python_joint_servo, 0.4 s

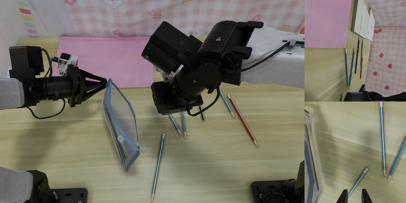R joints 59 97 79 -55 -1 44, 195 13 136, 14 27 -95, 27 -94 -23, 19. L joints 3 86 32 2 62 -43, 297 179 100, 34 -86 -38, 15 -34 93, 16. Camera -52 59 596, 50 -3 -87, -4 -100 1
right.servo_j([1.022, 1.691, 1.384, -0.955, -0.019, 0.766])
right.gripper.move(0.019)
left.servo_j([0.058, 1.504, 0.551, 0.040, 1.077, -0.743])
left.gripper.move(0.016)

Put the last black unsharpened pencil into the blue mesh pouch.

right.servo_j([0.960, 1.579, 1.169, -0.788, 0.163, 0.726])
right.gripper.move(0.021)
left.gripper.move(0.000)
